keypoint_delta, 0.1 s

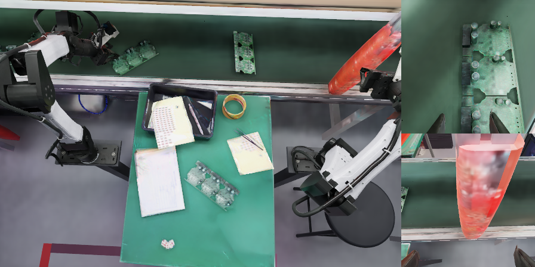R 487 657 370, 6 55 84, 100 -1 -7, 92. L -323 895 589, 54 75 38, 55 2 -83, 41. Camera 962, 0 96 29, 100 0 0

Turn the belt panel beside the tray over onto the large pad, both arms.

R500500500 L504520499501505486495510493
